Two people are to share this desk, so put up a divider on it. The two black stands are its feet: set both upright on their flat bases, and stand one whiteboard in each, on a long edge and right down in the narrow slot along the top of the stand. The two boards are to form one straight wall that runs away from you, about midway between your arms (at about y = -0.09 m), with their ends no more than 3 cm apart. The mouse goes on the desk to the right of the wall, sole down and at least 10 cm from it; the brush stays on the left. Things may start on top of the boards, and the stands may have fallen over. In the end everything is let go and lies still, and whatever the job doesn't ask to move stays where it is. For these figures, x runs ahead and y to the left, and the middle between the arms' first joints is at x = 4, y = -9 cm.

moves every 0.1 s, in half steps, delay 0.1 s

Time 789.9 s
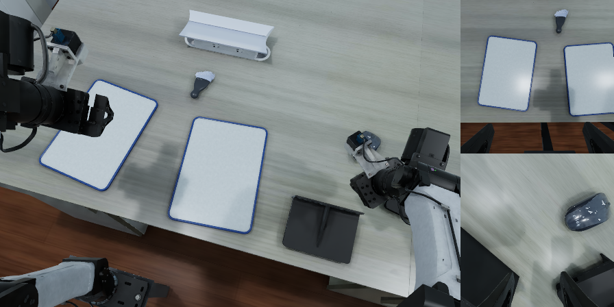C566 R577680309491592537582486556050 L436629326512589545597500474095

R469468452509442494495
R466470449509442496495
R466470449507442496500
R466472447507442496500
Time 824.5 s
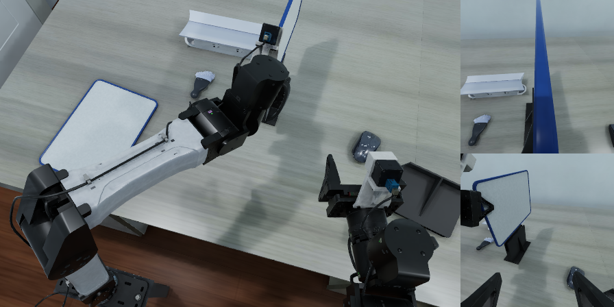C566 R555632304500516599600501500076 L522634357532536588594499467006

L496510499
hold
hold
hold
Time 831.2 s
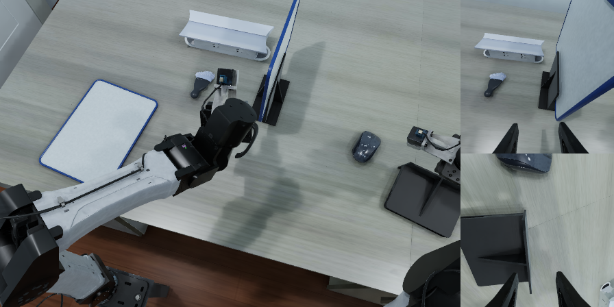C566 R620670317513595529548469582041 L501654345519550585598488485044

R505512480486496502500 L398526475475474492500
R499510480488498503500 L402530472473476492500
R497510480489498505500 L403532469473476492500
R496510483491500504500 L405534469473478492500
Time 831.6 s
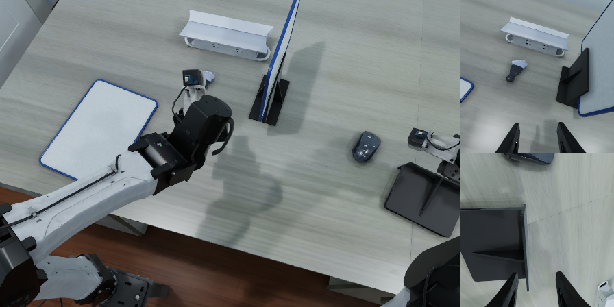C566 R621671317514595527546469583041 L486657344510557581598481501041

R496510483491500504500 L407534468474478494500
R497508486493500504500 L407534466472478495500
R498506490495500503500 L409534466471478493500
R500504494 L410536463471480493500
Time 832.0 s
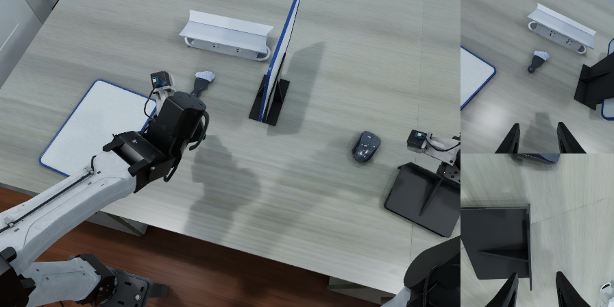C566 R621672315513596524546473585041 L473661343503566575596477516041

R503502495 L408538462471480493495
L410536461471480493495
L420532463473482492500
L424532462474484494500
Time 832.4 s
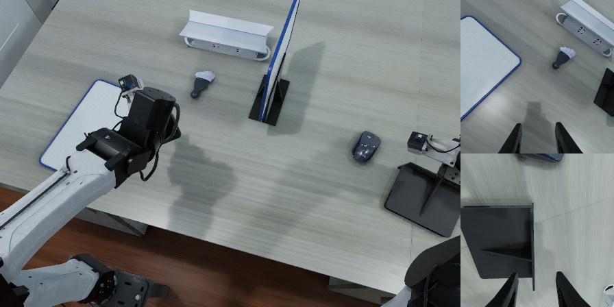C566 R621672315513596523546474585041 L458665341497573568592475531037

L428532461474484494500
L422534460471484493500
L417534459471482491500
L430530460473486492500
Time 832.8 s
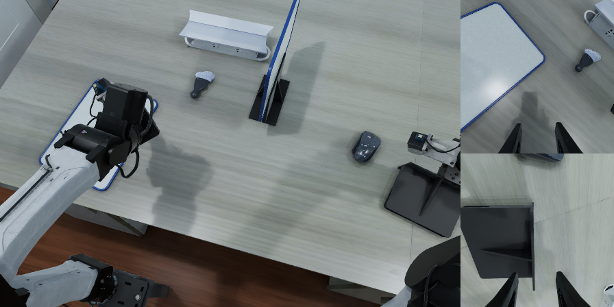C566 R621672315513596523546474585041 L445669340493580559586474545037

L433532457473486492500
L433532457471488493500
L425534457471486493500
L423536458469486493495
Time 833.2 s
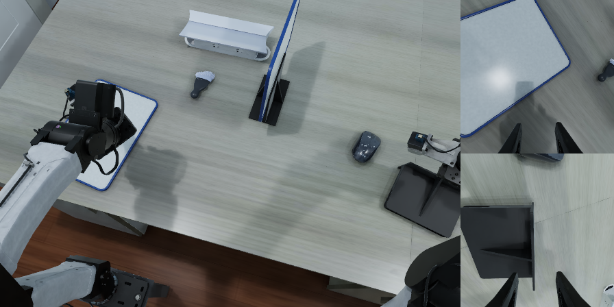C566 R621672315513596523546474585041 L432672338491586551578474558037

L425536459467486492495
L430534462469488491500
L431526466470488489500
L432522468472488489500
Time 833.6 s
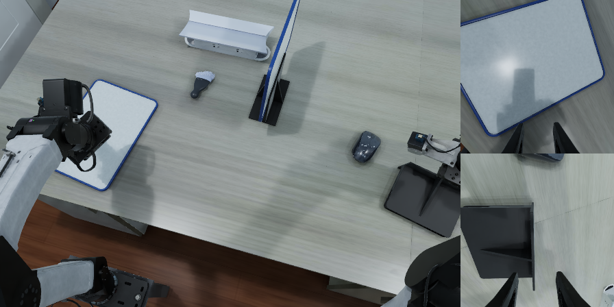C566 R621672315513596523546474585041 L418678334489592538568479570032

L432522468472488489500
L433524466470488489500
L433524466470488489500
L437522465470488489500
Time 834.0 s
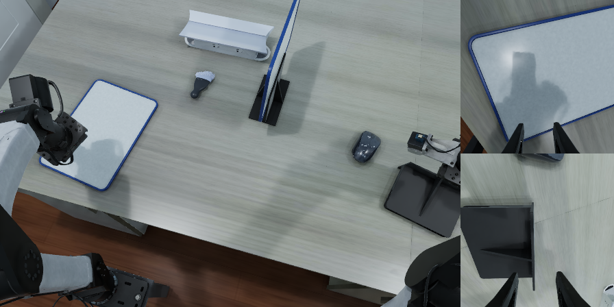C566 R621672315513596523546474585041 L404682333490596527558483580032

L435522463470486487500
L435522463469486485500
L439522462469486485500
L449522462472488487500
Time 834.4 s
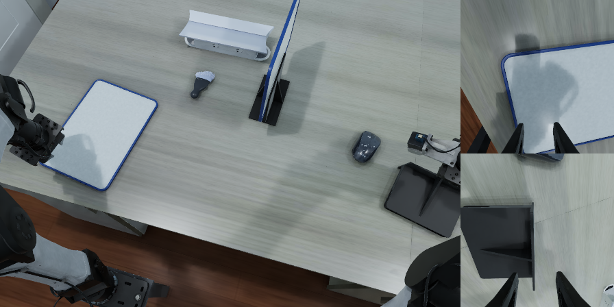C566 R621672315513596523546474585041 L389686332492598516547489588032

L465520461474492488500
L476516463476494488500
L483514467479496489500
L490510470481498490500
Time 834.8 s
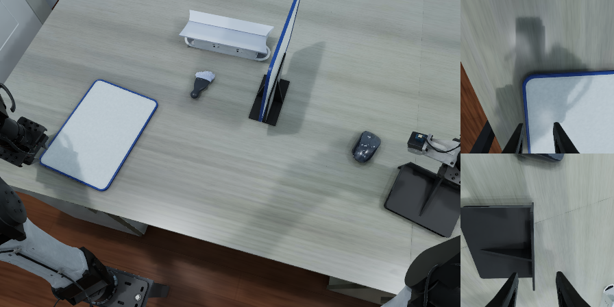C566 R621672315513596523546474585041 L381690330495599509540494591032

L501512471483500492500
L508512473486502493500
L510514475486502493500
L508516475486502493500
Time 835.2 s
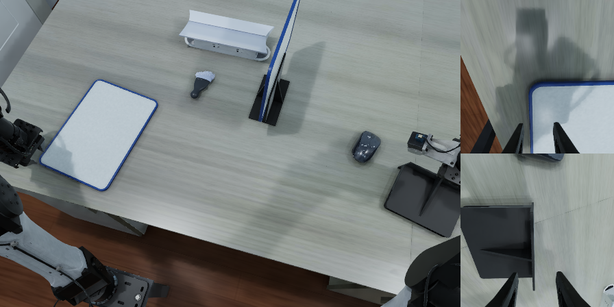C566 R621672315513596523546474585041 L380692329496600507539495592032

L506520476488502493500
L504520476488502495500
L507512478491502496500
L511510479488504495500
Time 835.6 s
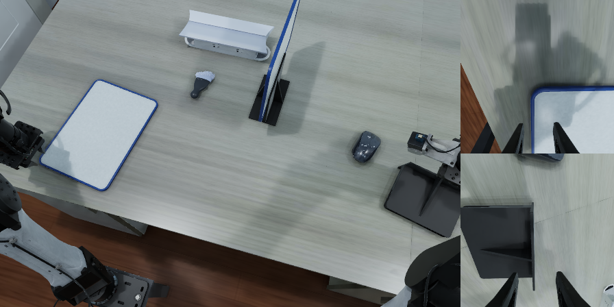C566 R621672315513596523546474585041 L379694329497600506538496593032

L514508476488504495500
L516508473488504495500
L516506473488504495500
L516506473488504495500
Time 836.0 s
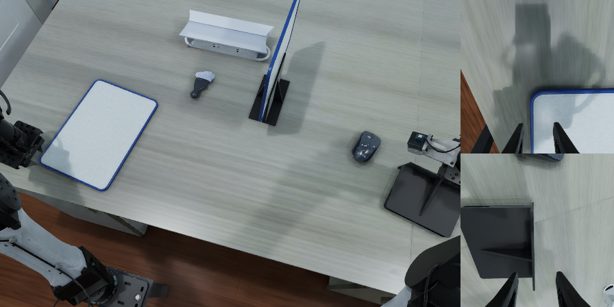C566 R621672314512596523546474585041 L378694329497600506538495592032

L516504475488502495500
L513504478491502496500
L509502485493502498500
L504500491
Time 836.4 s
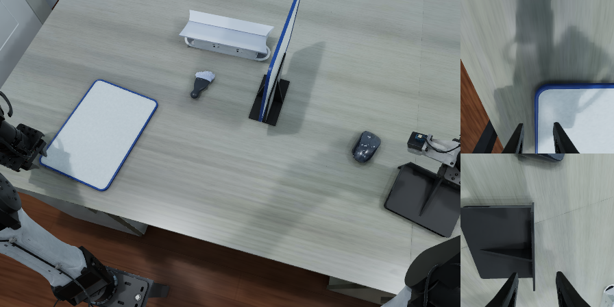C566 R621672314512596523546474585041 L380695327499600502539498592032

hold
hold
L499498502
L499498504
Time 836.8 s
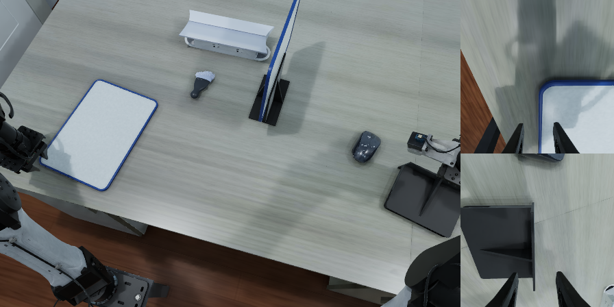C566 R621672314512596523546474585041 L380695326499600501539499592032

L499498504
L499498502
L499498502
L499498502
L499498502
L499498502
L499498502
L499498502
L499498502
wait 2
R500522502
R503544503
R506558507
R512558514
R516550523505500497491
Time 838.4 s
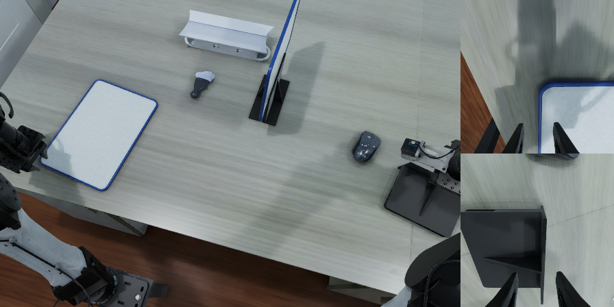C566 R620680313511597521547476585041 L380695326499600501539499592032

R517550525505500497491
R517552525503500497490
R513560519500500500495
R510548516
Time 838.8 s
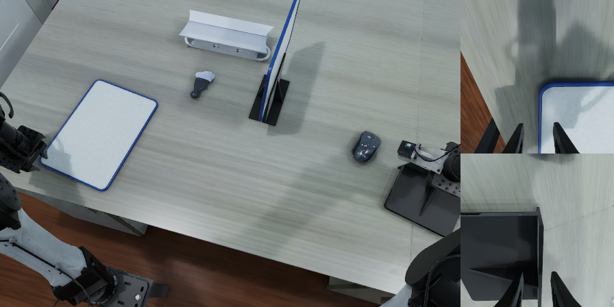C566 R622685315512596523546474585028 L380695326499600501539499592032

R509534510
R506522507
R505518505
R503518505500500500471
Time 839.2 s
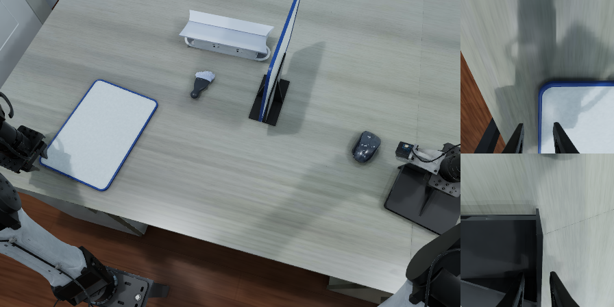C566 R622687316513596523546473585028 L380695326499600501539499592032

R503518503498500500471
R500518502498500500489
R500518502
R502518501
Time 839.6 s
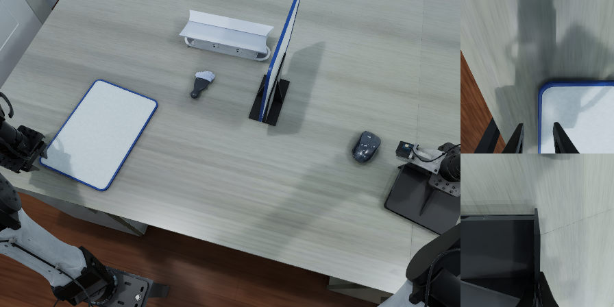C566 R623687317513596524546473584004 L380695326499600501539499592032

R502518500
R502498500
R502476500
R502450500
R502426501
R503434503
R502458500
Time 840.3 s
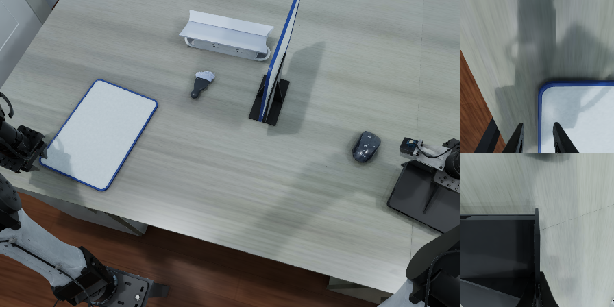C566 R623680317513596524546473584004 L380695326499600501539499592032

R499480494
R499486494
R502486500
R503484503
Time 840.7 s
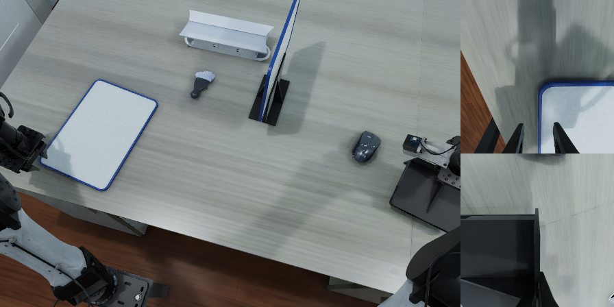C566 R622680316512597522547475585004 L380695326499600501539499592032

R505484505
R505486505
R503490503
hold
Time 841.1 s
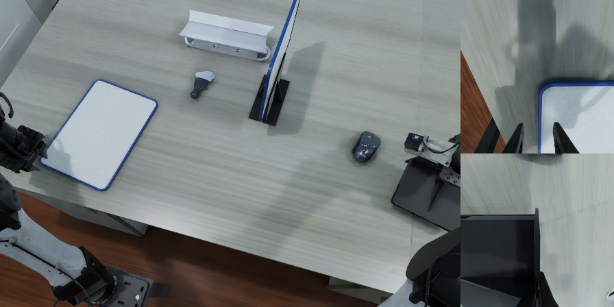C566 R623678317512596523546474585004 L380695326499600501539499592032

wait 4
L500512500
L500528500
L500542500
L499550502
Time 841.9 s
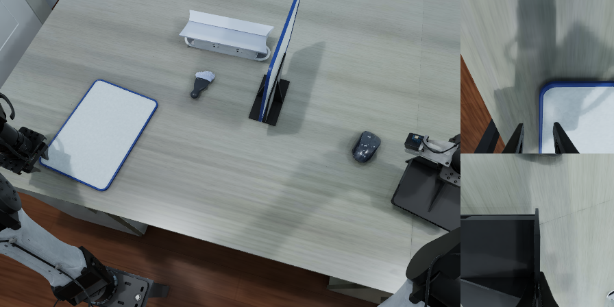C566 R623678317513597523546474585004 L381697325499600501539499592032

L496542507
L496536507
L496532507
L499532502
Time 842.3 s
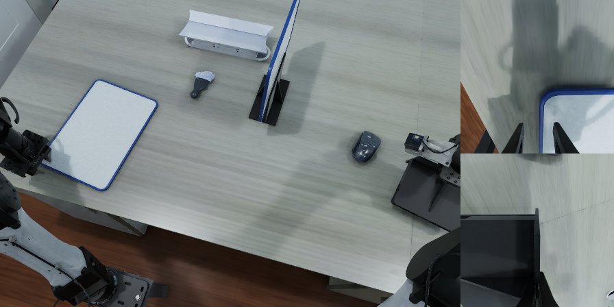C566 R623678317513597523546474585004 L380700326498600503539498592032

L495532481495492497500
L493534458495486497500
L491532442495482497500
L486520431495478497500
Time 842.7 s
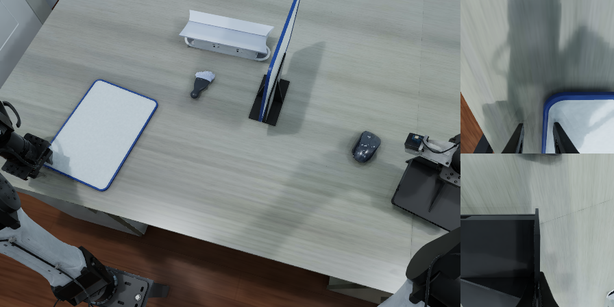C566 R623678317513597523546474585004 L380702324498600505536496593032

L488516421491478496500
L489514416489478497500
L491512416489478497500
L491516416489478497500
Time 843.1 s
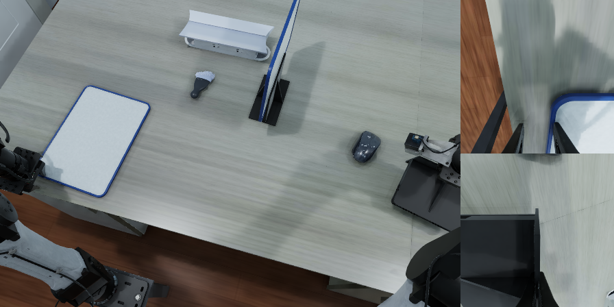C566 R623678317513597523546474585004 L378702314498600506526495596032

L489518418489478499500
L490512420491480498500
L491512418489480499500
L491516418489480497500
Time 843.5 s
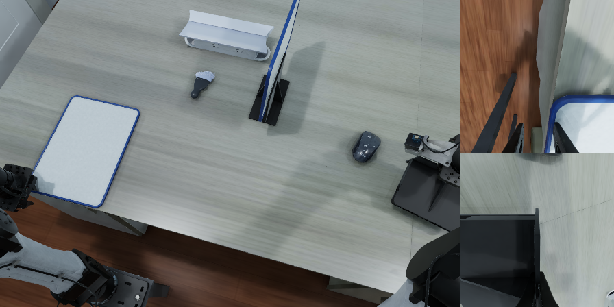C566 R623678317513597523546474585004 L376702303498600505515495599032

L492516420489482497500
L492518421491482498500
L492522421491484498500
L495518423489484497500
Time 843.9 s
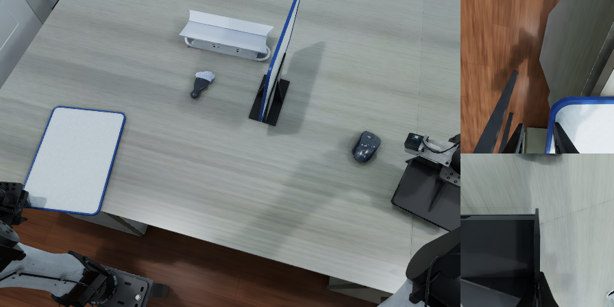C566 R623678317513597523546474585004 L374702294498600506504494600032

L498518443487490497500
L501514463489496497500
L505486480489502499500
L505458486491502498500
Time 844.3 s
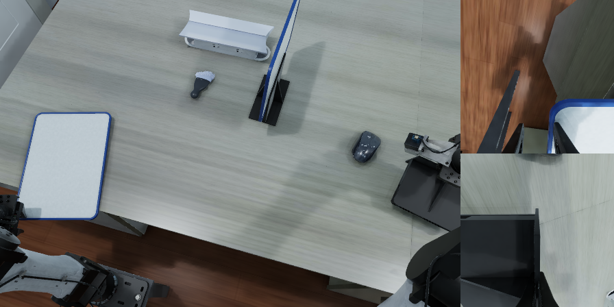C566 R623678317513597523546474585004 L373703289498600505499495600032

L505446486503506495500
L503446489514510492500
L504468493528514489507
L508486498539520484507
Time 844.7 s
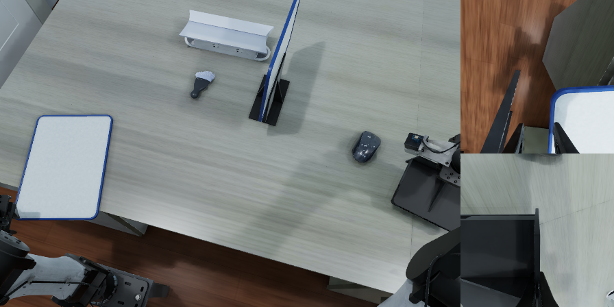C566 R623678317513597523546474585004 L373696286498600509500491600034

L508498506547524484509
L511500510552528485505
L514500513554530484508
L512498515556530486505
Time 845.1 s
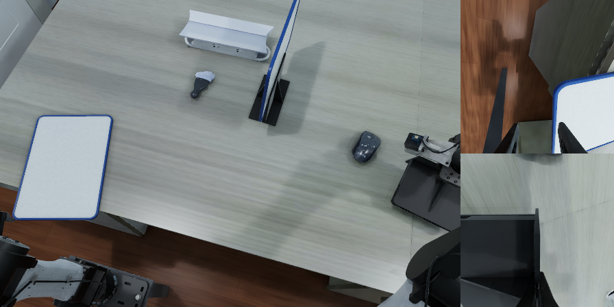C566 R623678317513597523546474585004 L372694284505595529507470595045

L514498515556530484508
L514496515558530483505
L510490516560530485508
L506484517561528488506
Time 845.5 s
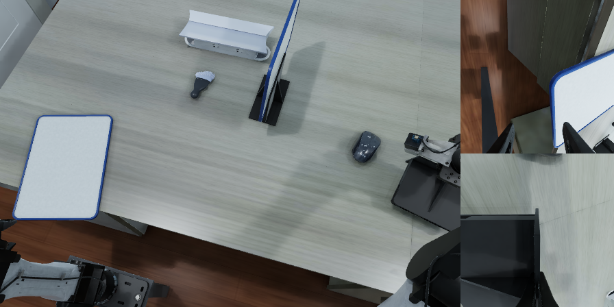C566 R623678317513597523546474585004 L374696283517585549513448585054

L504482515563526490506
L506484517563524488500
L506494517563524488500
L508500516561522488500
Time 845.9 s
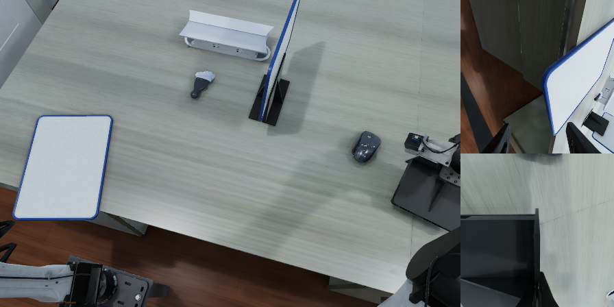C566 R623678317513597523546474585004 L373697283529569566518428567060

L508496516549514491500
L509494518541510491500
L507494519537508492500
L505500519537506491500
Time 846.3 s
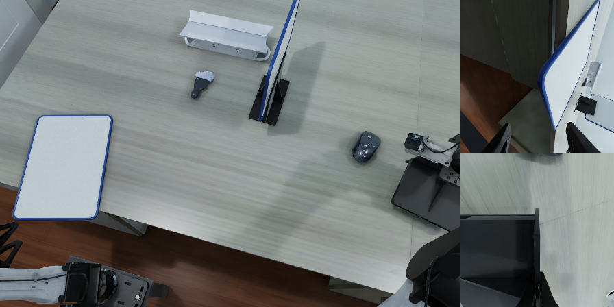C566 R623678317513597523546474585004 L375699284537556575522417551060

L507504519532502488500
L506502515530502488500
L502500514530502488500
L499496511526500489500
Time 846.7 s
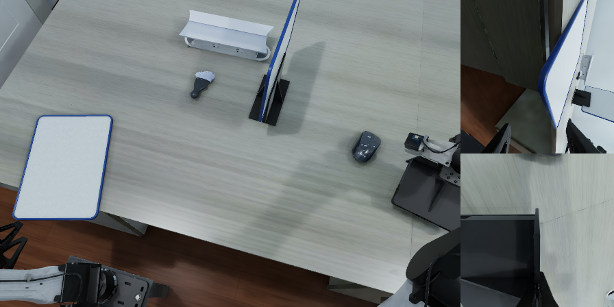C566 R623678317513596523546474585004 L375702285541547578522412541060

L502492510520496489500
L504486509514494488500
L505486511512494489500
L505488511511494487500
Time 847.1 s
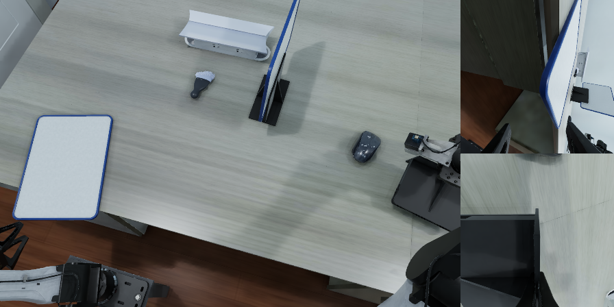C566 R623678317513596523546474585004 L375702285542544579523410537060

L500500500500500500500
hold
hold
L502496501
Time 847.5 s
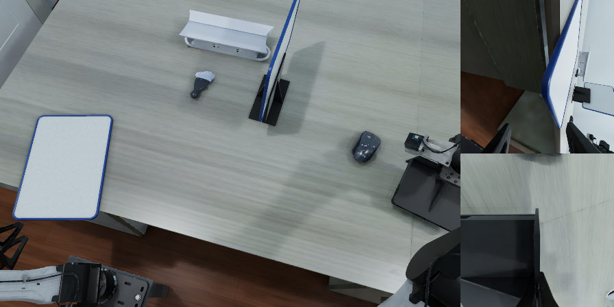C566 R623678317513596523546474585004 L375703285542545579526411537060

L503494503
L503492503
L503492503
L502494501
L502494501
L502494501
L500494502
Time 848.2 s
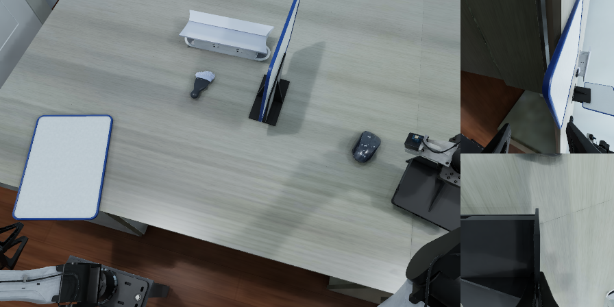C566 R623678317513596523546474585004 L375703285542544579524410537060

L500496502
hold
hold
hold
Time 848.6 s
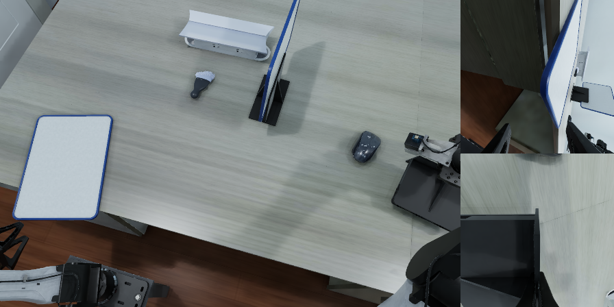C566 R623678317513596523546474585004 L375702285543544579523410537060

hold
R477474500509506504496
R454448499518510506496
R427440498520516515496
